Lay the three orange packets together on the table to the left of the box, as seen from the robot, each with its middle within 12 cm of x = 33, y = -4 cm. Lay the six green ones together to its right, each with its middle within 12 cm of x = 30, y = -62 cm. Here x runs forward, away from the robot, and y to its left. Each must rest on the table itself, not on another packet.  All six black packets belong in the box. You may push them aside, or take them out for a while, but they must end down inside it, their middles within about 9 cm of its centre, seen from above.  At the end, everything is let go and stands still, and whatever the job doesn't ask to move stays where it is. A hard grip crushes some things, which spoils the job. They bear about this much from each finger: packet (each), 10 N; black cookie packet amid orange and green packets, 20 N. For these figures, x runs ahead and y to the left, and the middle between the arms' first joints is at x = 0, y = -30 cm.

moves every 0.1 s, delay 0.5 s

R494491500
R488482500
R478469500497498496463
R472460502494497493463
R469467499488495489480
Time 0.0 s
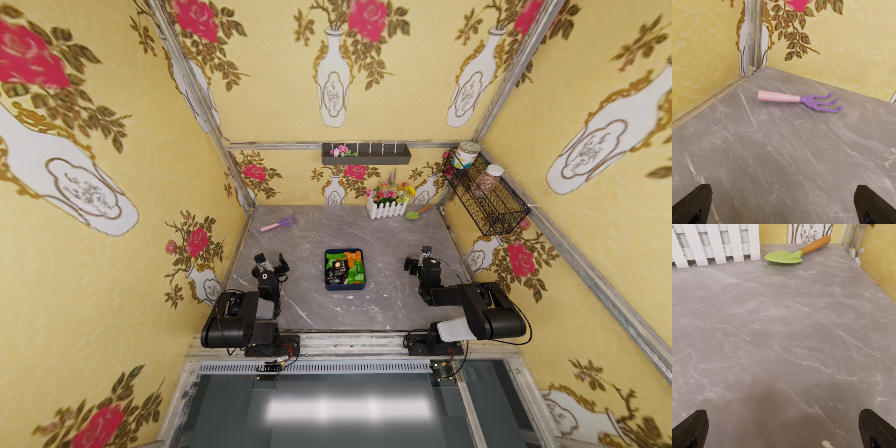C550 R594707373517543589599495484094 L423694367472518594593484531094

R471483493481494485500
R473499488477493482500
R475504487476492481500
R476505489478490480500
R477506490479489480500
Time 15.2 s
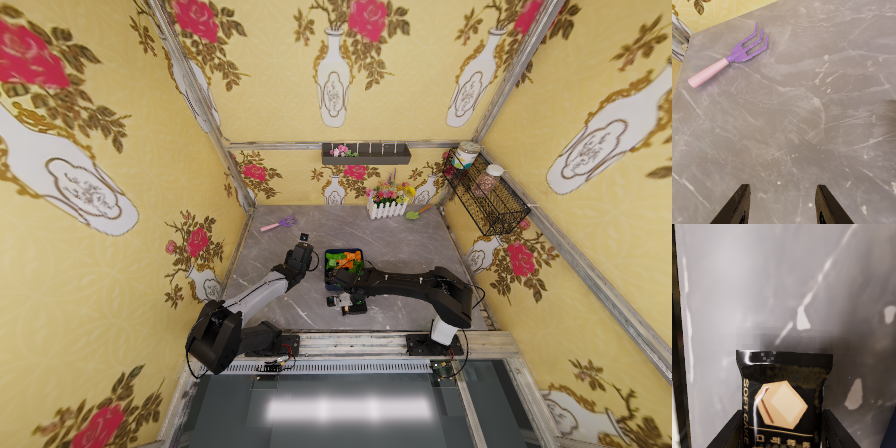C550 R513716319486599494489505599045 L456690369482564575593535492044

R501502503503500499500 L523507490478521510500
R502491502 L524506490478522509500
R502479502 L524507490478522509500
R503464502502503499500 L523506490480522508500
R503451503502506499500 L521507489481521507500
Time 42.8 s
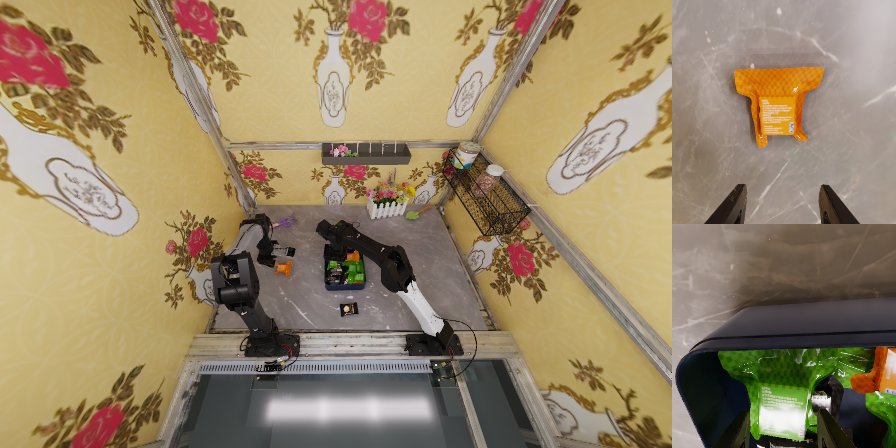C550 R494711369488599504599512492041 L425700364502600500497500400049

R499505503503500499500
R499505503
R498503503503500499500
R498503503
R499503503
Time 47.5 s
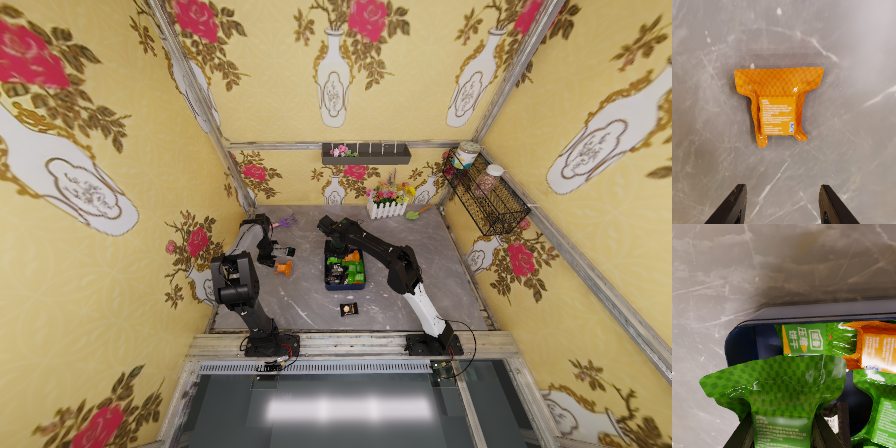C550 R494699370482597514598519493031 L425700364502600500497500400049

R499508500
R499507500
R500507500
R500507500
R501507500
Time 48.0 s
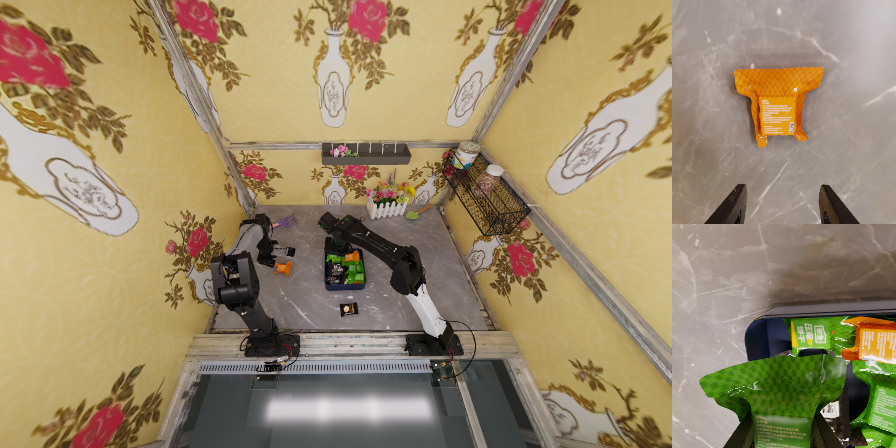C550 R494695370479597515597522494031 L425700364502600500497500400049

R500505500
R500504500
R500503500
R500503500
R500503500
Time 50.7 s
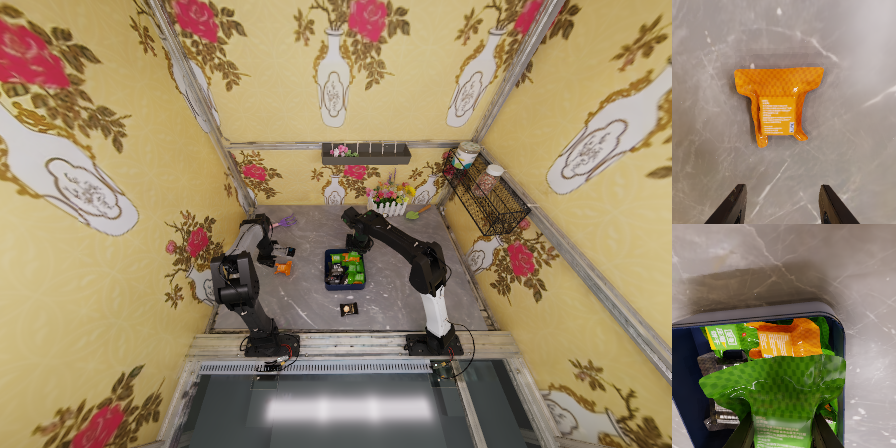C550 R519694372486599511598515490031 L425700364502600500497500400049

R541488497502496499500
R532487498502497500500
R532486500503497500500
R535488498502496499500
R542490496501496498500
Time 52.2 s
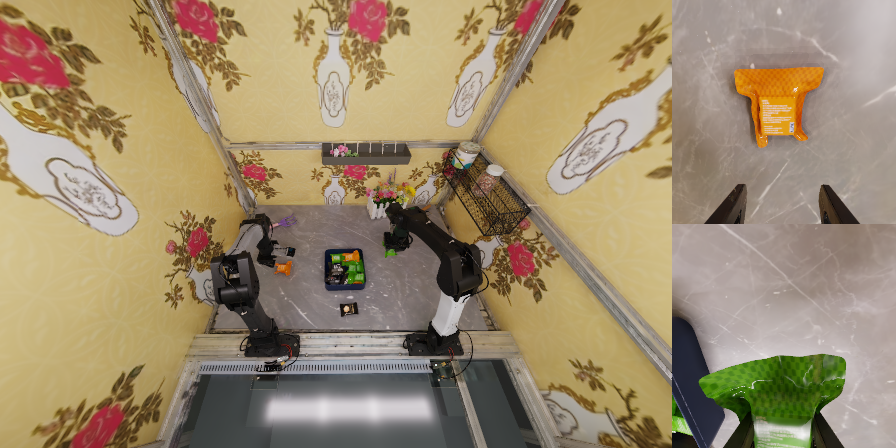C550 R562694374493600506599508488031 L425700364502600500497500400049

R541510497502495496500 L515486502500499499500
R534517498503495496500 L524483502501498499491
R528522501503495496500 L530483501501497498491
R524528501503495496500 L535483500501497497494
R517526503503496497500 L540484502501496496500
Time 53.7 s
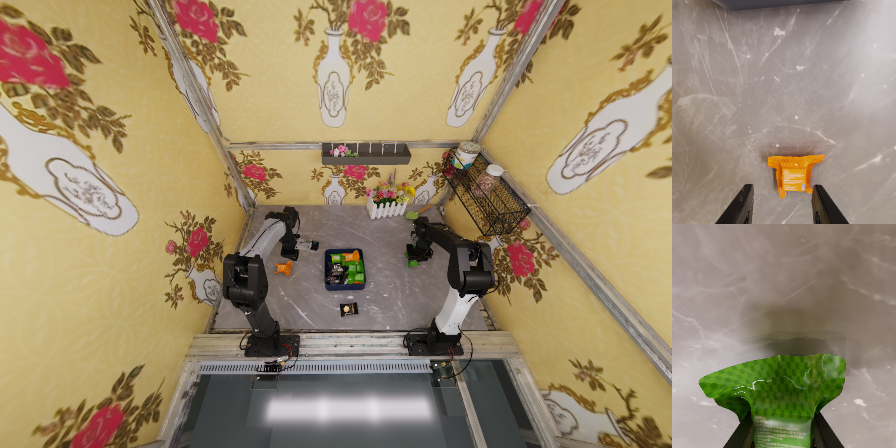C550 R590716373499600504600502491031 L457692367508600504497504400040

R504503496499499498511 L547498514505494494500
R503503495 L548498513505494494500
R503503494 L548498514505494494500
R503502494 L548499513505495494500
R503496495 L548502513505495494500
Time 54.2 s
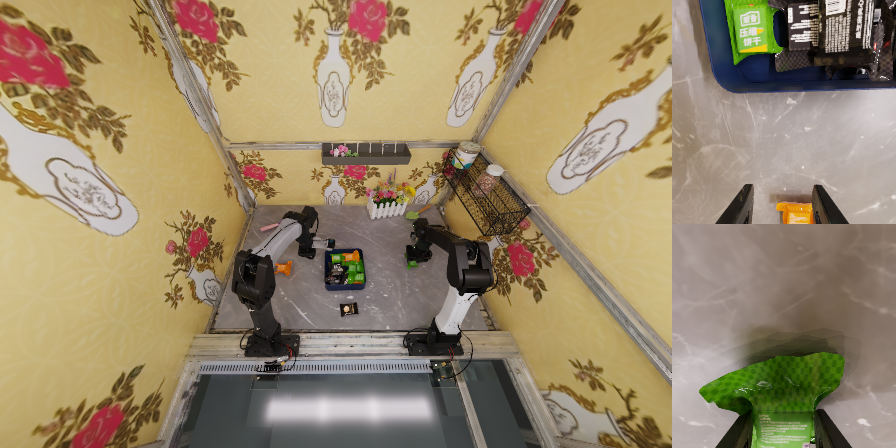C550 R590718373499600505600502492048 L473692370513599507500507400040

R502489497 L548504514504495494500
R501483498 L548506514504495494500
R501474500 L544514514504495495500
R500467502 L538520512504496495500
R500464503 L532522511504496496500
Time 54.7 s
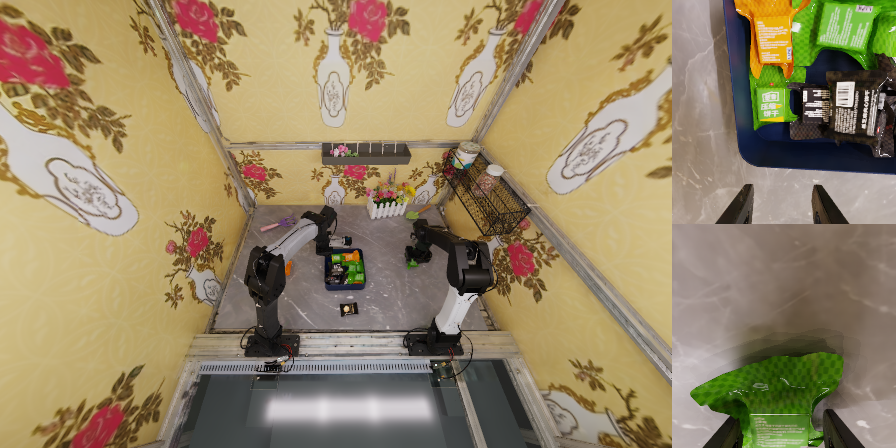C550 R591719372500600505600500492048 L491692372518598511502511401040

R500467501 L526518512505496496500
R500466499 L517510511504497497500
R500467499 L510504509504497498500
R500467499 L505502508503498499500
R500469500 L504501507503498499500
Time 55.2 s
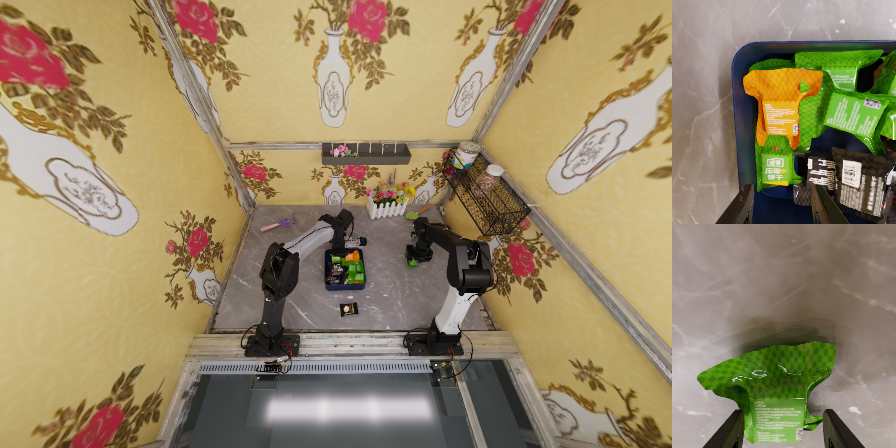C550 R591715372500600502600500492048 L507699374521597513505512401040

R500472499 L504501506503498499500
R500474499 L504501506503498499500
R500474500503499500500 L503502505503499500500
R500473500503499500500 L501502503
R500473501504500500500 L500503501
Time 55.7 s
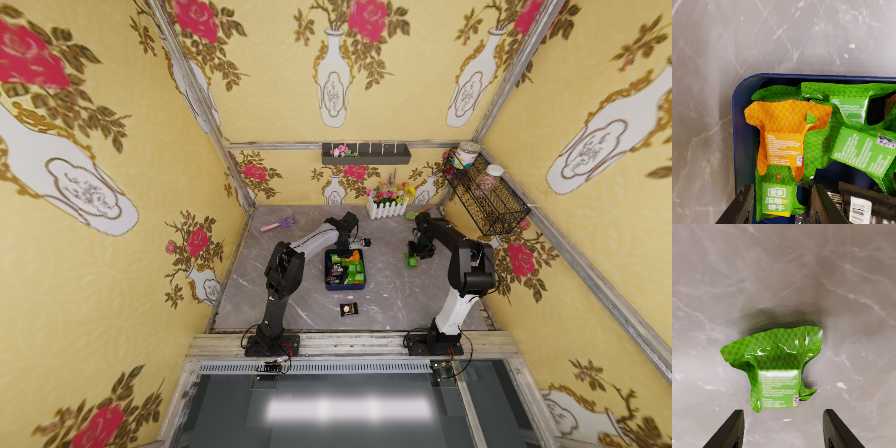C550 R591708373500600502600500492048 L510701375523596514507513401040

R500477500504500500500 L499502500
R500480500504500500500 L499502499
R500482500503500500500 L499502498
R500483501503500500500 L499502498
R500483501504500500500 L499502498
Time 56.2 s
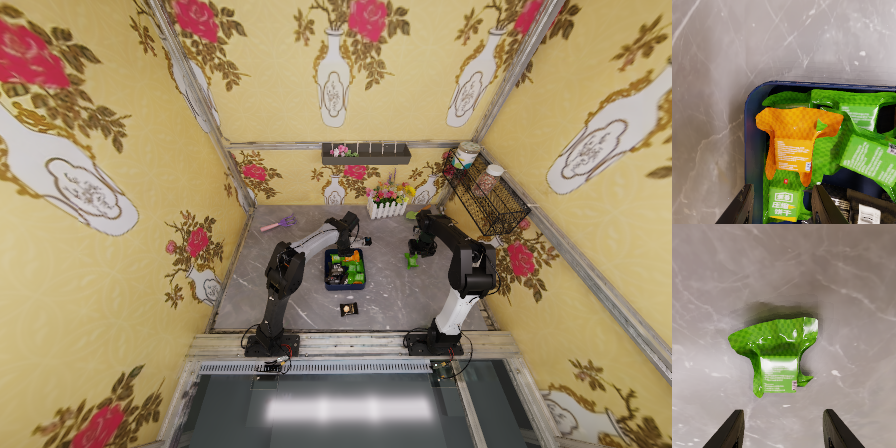C550 R591705373500600501600500493048 L511701377523596518508516402040

R500484501504500500500
R500486501503500500500
R500490501
R500496501
hold
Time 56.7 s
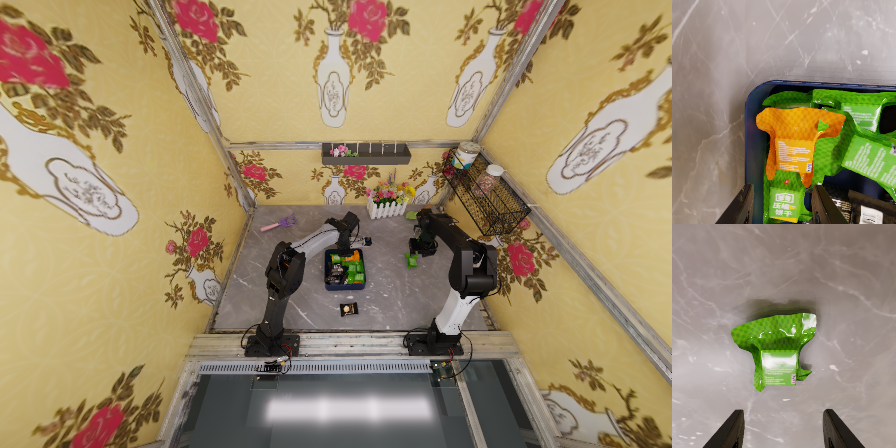C550 R591703372500600501600500493048 L511702377523596518508516402040

hold
hold
hold
L500502500
L500505500
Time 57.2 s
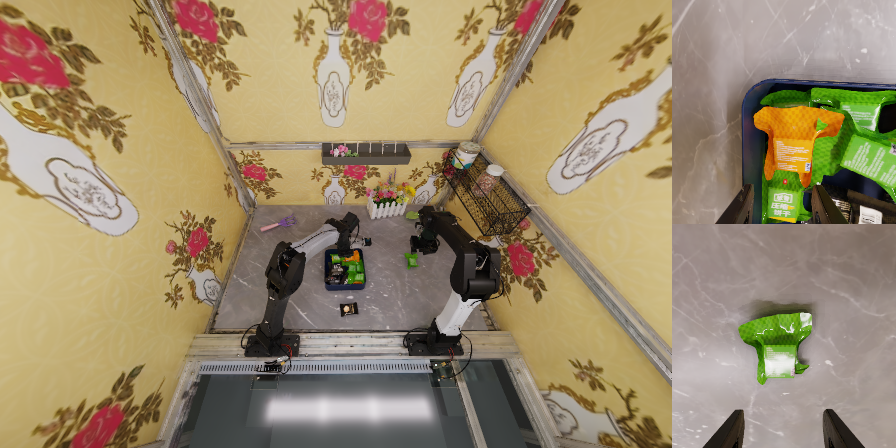C550 R591699373500600504600500493048 L511702377523596517508516402040

L500507500500499500500
L501506501
L502506501
L502508501
L502508500
L501509501
L502509501
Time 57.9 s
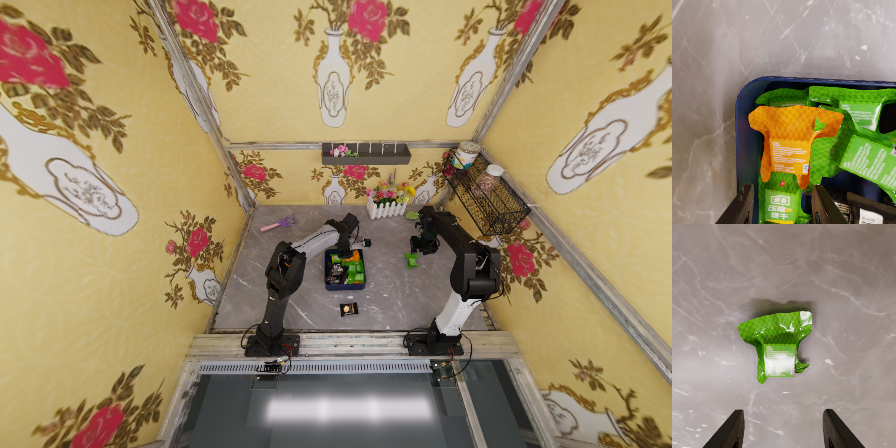C550 R591699373500600504600500493048 L510704376522596517508516402040

L502508501
L502509501
L502509502
L501508502
L501509502
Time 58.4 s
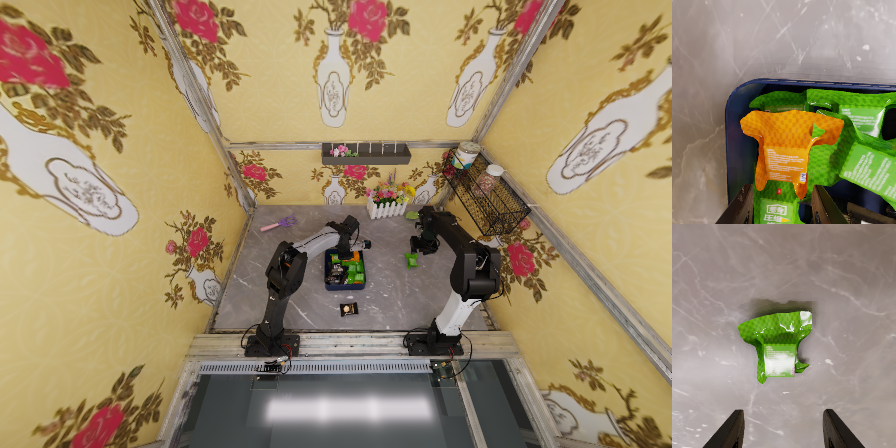C550 R591699373500600504600500493048 L511706376523596517508516402040

L502509502
L502508502
L502508503
L501508503
L501508503
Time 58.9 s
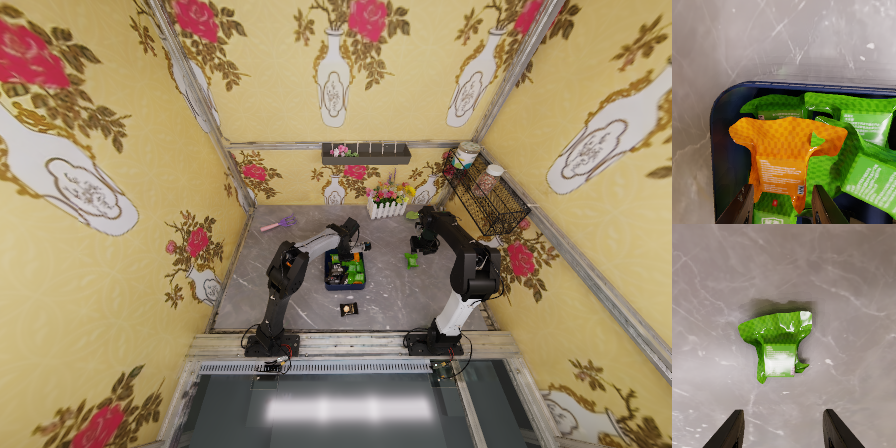C550 R591699373500600504600500493048 L511710376523596517508516402040

L501508502
L500508502
L500509502
L500509501
L499510501
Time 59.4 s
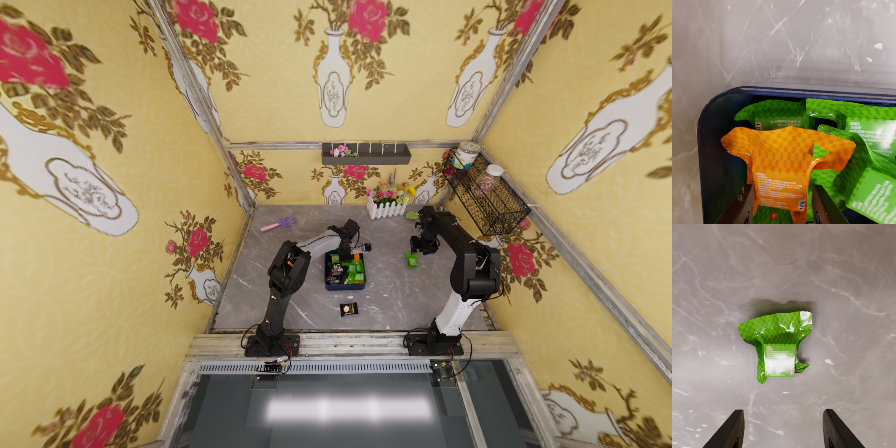C550 R591699373500600504600500493048 L512712376523596518508516402040

L499509500
L499509499
L498508499498500502495
L498508499498500502495
L498508499498500501495
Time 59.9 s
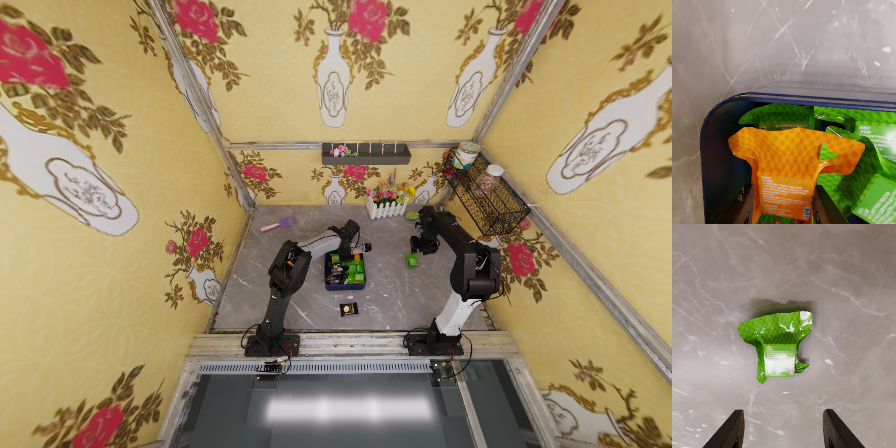C550 R591699373500600504600500493048 L512713377524595519508517402040

L499507499498500501495
L499506499498500501495
L499505499
L499504500
L499503500
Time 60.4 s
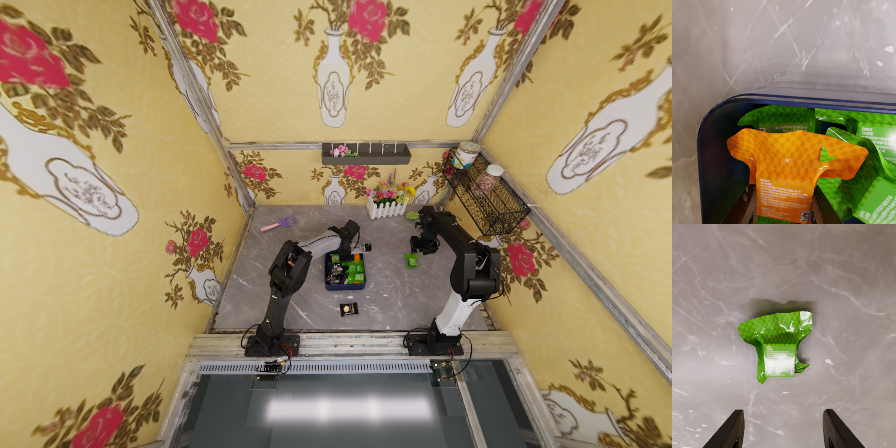C550 R591699373500600504600500493048 L512713377523595518508517402034

L500500500500500500500
hold
hold
hold
L500500500500500500505
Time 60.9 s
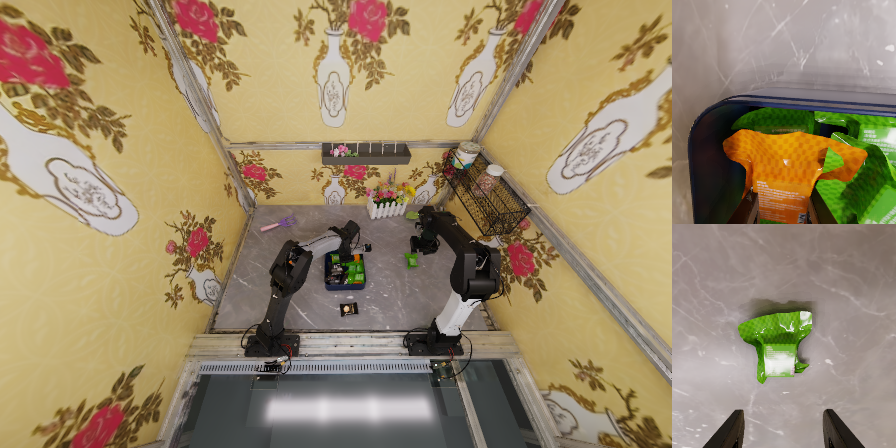C550 R591699373500600504600500493048 L512714377523596518508516402031

L500500500500500500505
L500500500500500500496
L500499500500500500494
L500496499
L500496499
L500496499
L500496499
L500492499501500499500
L500487499502500498500
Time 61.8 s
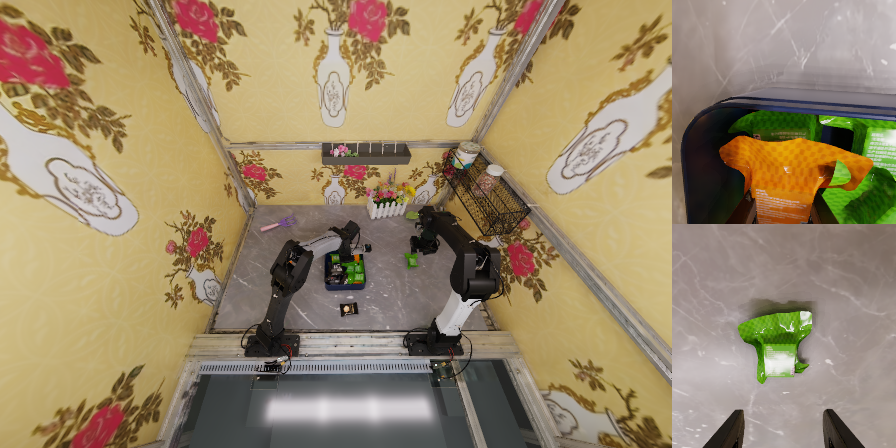C550 R591699373500600504600500493048 L512715377523596517508516402032

L500479500503500497500
L500472500504500496500
L500462500506500494500
L501453501508500493500
L502445503510500491500
L504442504511500490500
L503456503509500492500
L502470501506500494500
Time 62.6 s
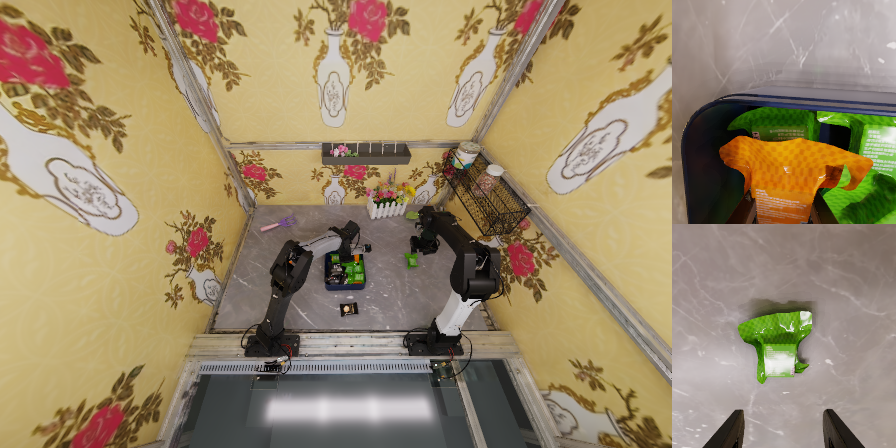C550 R591699373500600504600500493048 L512713376523596518508516402032

L501482501504500496500
L501486501503499497500
L502484502503500496500
L502484503503500496500
L502484502503500496500
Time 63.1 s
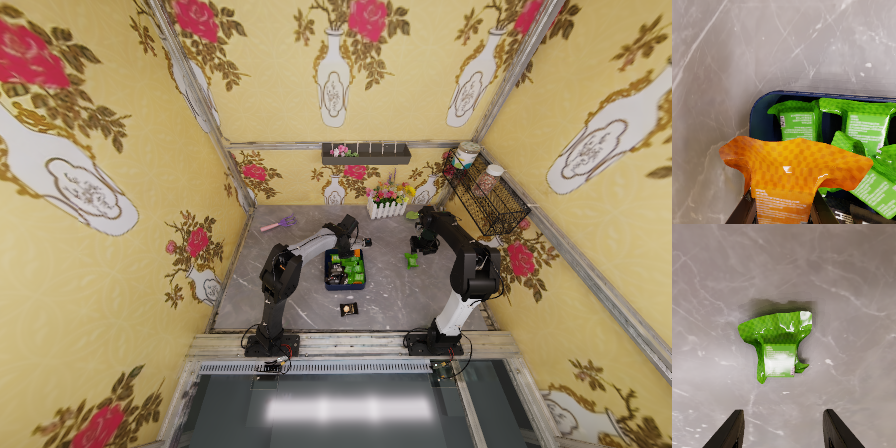C550 R591699373500600504600500493048 L512700377529592525510524403032

L503486502503500497500
L503491501502500498500
L502498502
L501501502
L501501502
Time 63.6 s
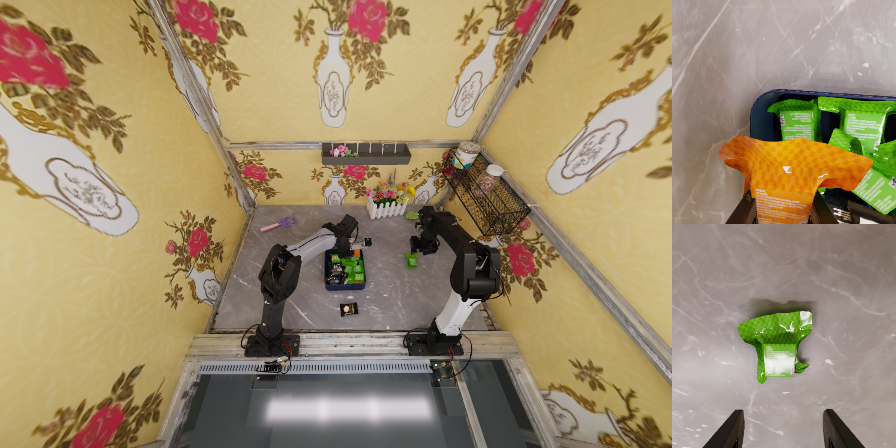C550 R591699373500600504600500493048 L512699377530592526510524403032

L501501502
L501501502
L501501501
L501501501
hold
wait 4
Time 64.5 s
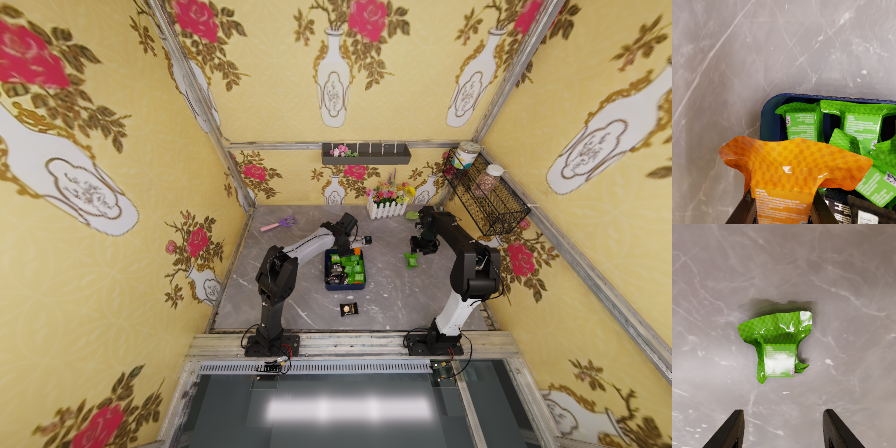C550 R591699373500600504600500493048 L513696377532591528510526404032

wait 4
L490495498
L480489496498500502500
L468484493497500504500
L456478489496501505500
L455475487497502505500
L454479483496503506500
L452488480494503507500
L449495478491504509500
L460499480492504508500
L460498479492504507500
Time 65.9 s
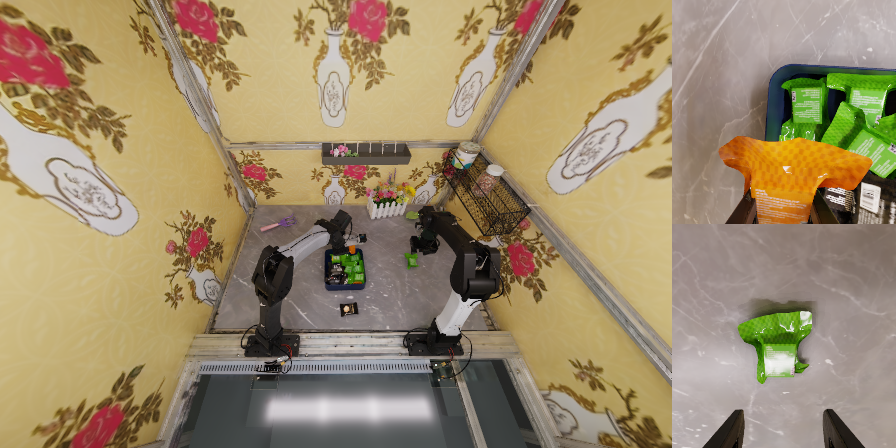C550 R591699373500600504600500493048 L503692378529592526513524404032

L458497478493504507500
L452496477492504508500
L460495480493504507500
L460497479493504507500
L458498478492504508500
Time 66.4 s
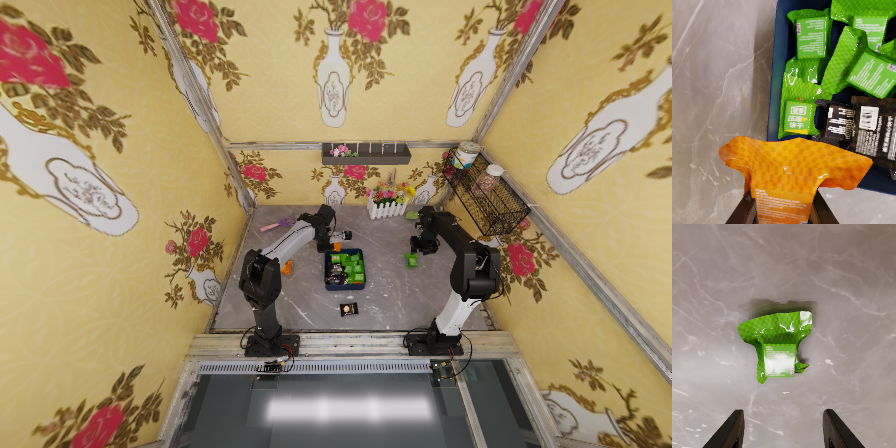C550 R591699373500600504600500493048 L488689376522595521512519403032

L452497476492504509500
L459497479493504508500
L463508478493504508500
L465520478492505509500
L463528478491504509500
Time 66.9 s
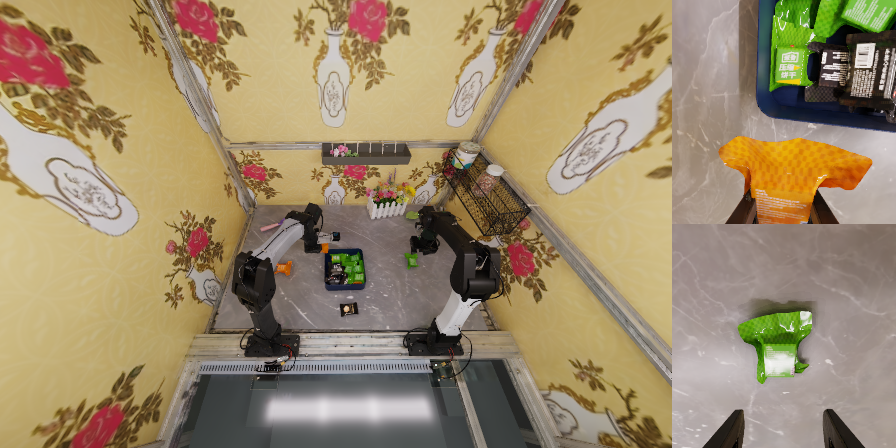C550 R591699373500600504600500493048 L474688373517597515510514401032

L470533485492503509500
L480538490494503508500
L488544492494504508500
L491538493494503507500
L492537494495503506500
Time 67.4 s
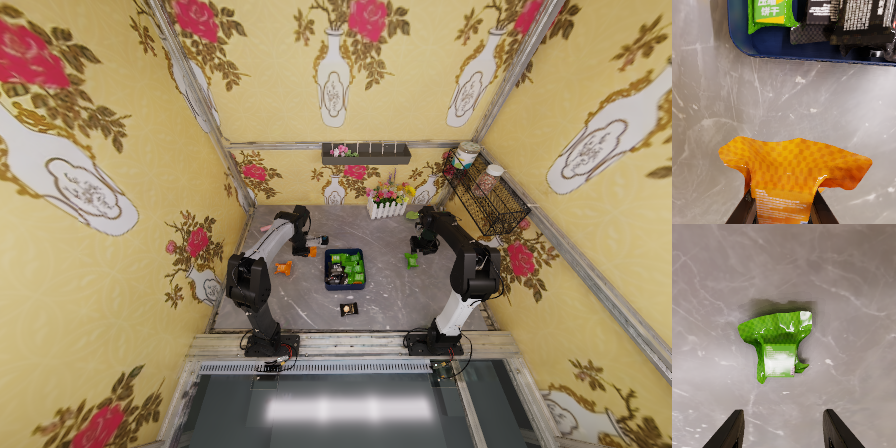C550 R591699372500600504600500493048 L460693368510599507509506401032

L493536495497503504500
R491494498 L493535493497503504500
R481488497500501500500 L493534492496503504500
R469484495500502500495 L494525494497503504500
R459480495501504500495 L494518494497503503500
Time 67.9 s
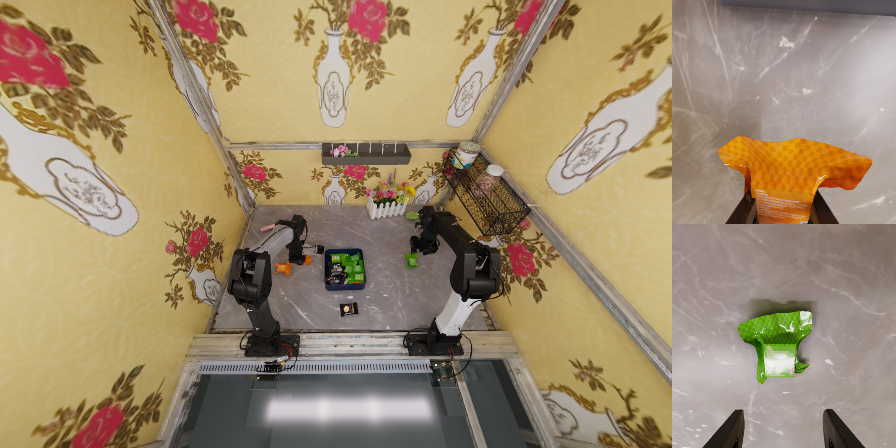C550 R591699372500600504600500493048 L455706367503600502509502400032

R461479496502505500495 L494514492497502503500
R462481496502507499500 L494511490496502503518
R461483495502508499500 L494509488495502503518
R458484495502508499500 L494508488495502503511
R470487497502507499500 L494508487494502503500
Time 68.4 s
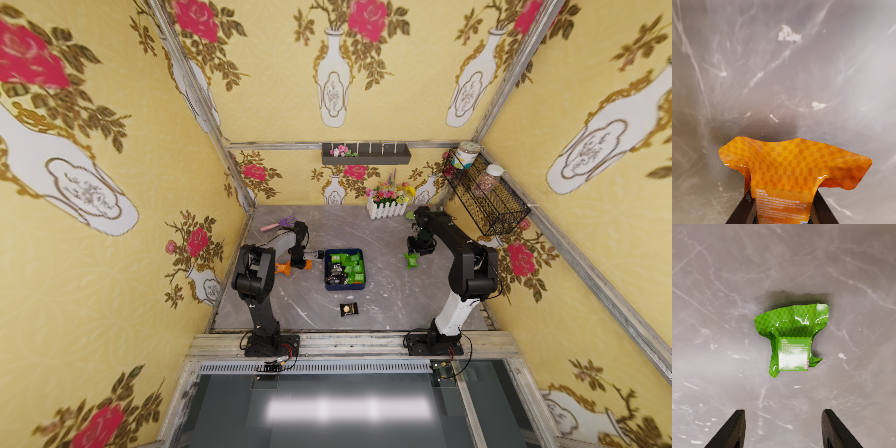C550 R583698371500600502600500494044 L454715368502600503509502400032

R471491497501508498500 L494508486494503503500
R468494496500509498500 L495507487494502503500
R460495496500509498500 L496504491496502502500
R468495496500506498500 L498501494497501501500
R470494497501507498500 L499494496
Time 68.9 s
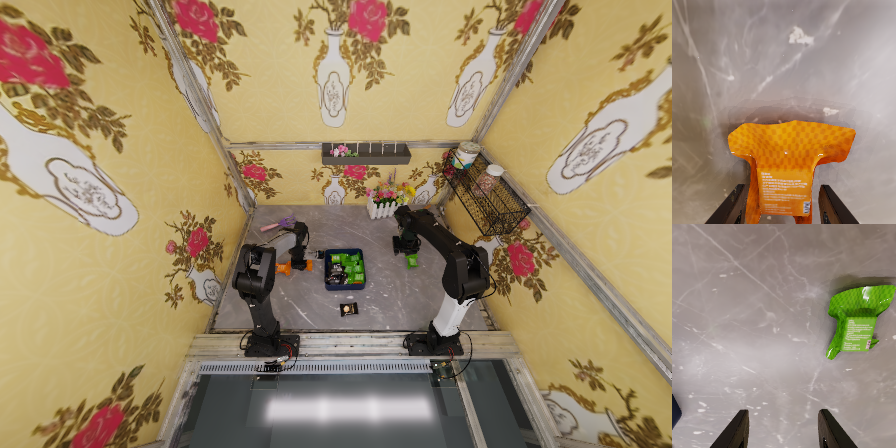C550 R566694369500600503600500491042 L455716369502600504508504400049

R468494496500508498500 L500488497
R461494496500509498500 L500482499
R469495496501507498500 L501482502
R470495494500507498500 L499474505
R469494494500508498500 L497467505503500500500
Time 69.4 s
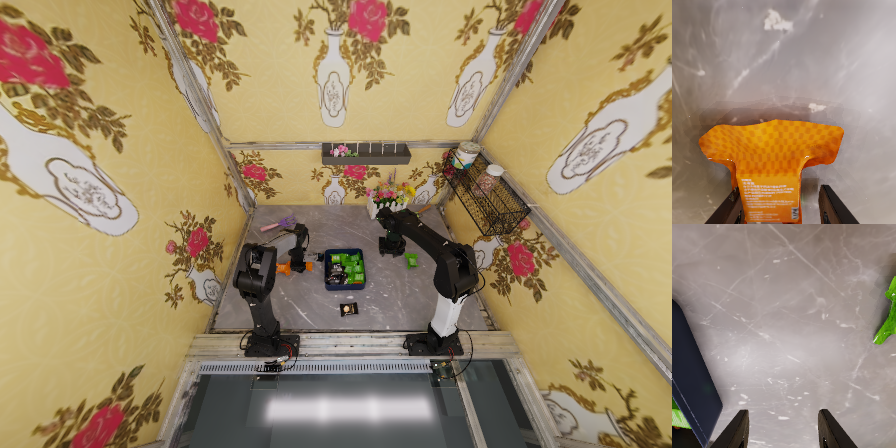C550 R553694367502600501599498487042 L453718366500600500506500400049

R461494495500508498500 L496459506504500499500
R469496494500506498500 L496464506505499499500
R470498492500506498500 L486467505504499499500
R469499492500507498500 L477471504503499499500
R461499493500507498500 L469470505503500499500
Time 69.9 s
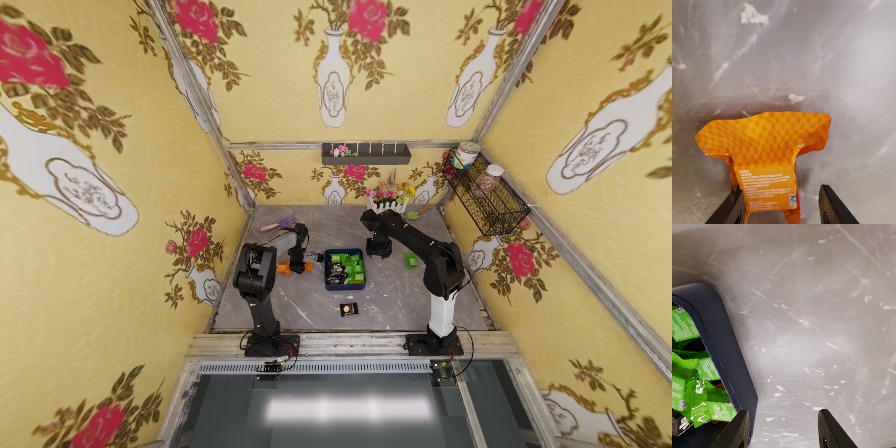C550 R540694365503600500598497481042 L453715364499600495505495400049

R470500494500505498500 L478473505504500499500
R473508492499505498500 L477476505505502499500
R477514492499506498500 L474480506504502499500
R474517495500506498500 L470482506504502499500
R476514495500504499500 L473483507505501499500
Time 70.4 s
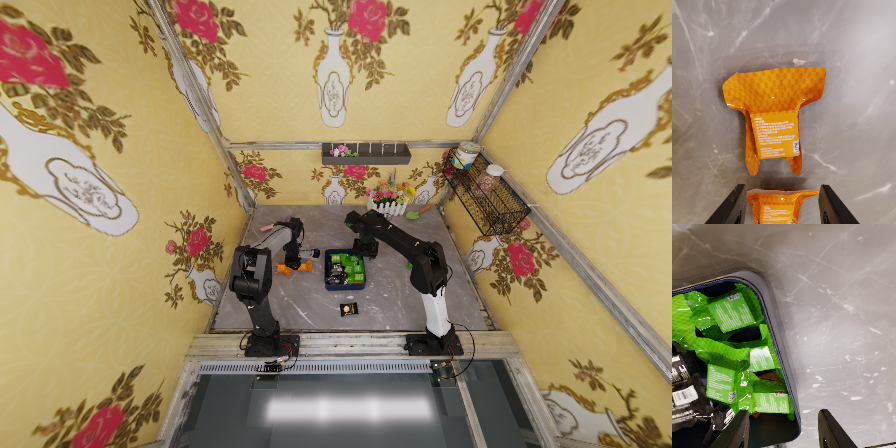C550 R525695364504600500597496477042 L446707366499600495507496400049

R483506497501503500500 L478485507505502500500
R491498500502503501500 L483485506504502500500
R494494502503503501500 L483485507504502500500
R495494503502502501500 L484485507504501500500
R495494503502502501500 L486487506504501500500
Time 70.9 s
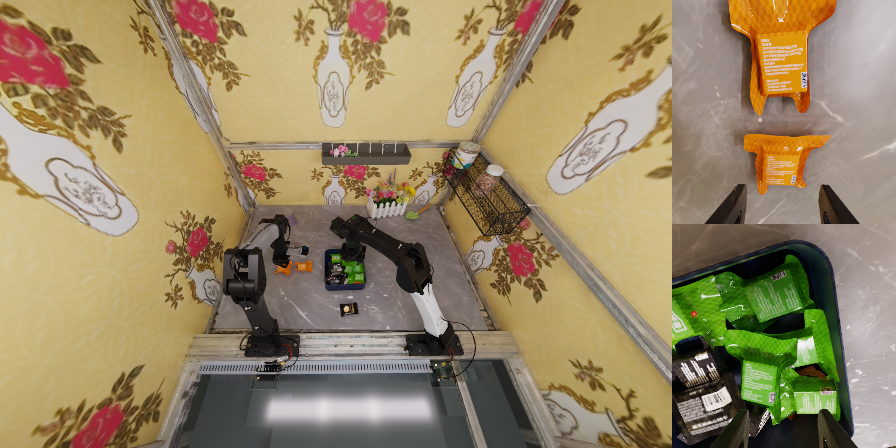C550 R515702361507600497596492474042 L435704366500600496508496400049

R496495502 L489489505504501500500
R498498500 L490490505503500500500
L490489505503500500500
L490489506503500500500
L492490506503500500500
